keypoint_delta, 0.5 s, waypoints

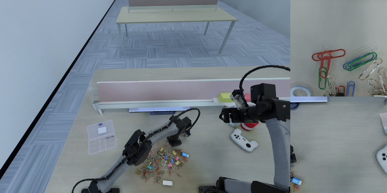R 409 531 350, -1 88 48, 100 0 2, 93. L 158 824 342, 0 100 0, 31 0 -95, 0. Camera 839, -1 73 68, 100 2 0

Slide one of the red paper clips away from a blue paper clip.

R500500500 L501504502498500497498500497
